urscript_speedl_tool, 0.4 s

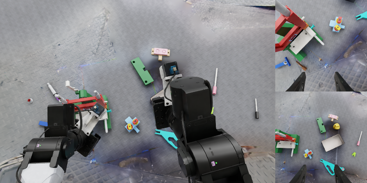R 77 481 165, -13 76 64, 98 -1 21, 50. L -160 642 96, 14 94 30, 82 5 -57, 53. Camera 875, 0 93 36, 100 0 0

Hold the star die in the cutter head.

speedl(in_tool([0.016, 0.068, -0.083, 0.03, -0.27, -0.03]), a=5) # right
rq_move(121) # right
speedl(in_tool([0.029, 0.025, 0.078, -0.13, -0.01, 0.32]), a=5) # left
rq_move(110) # left
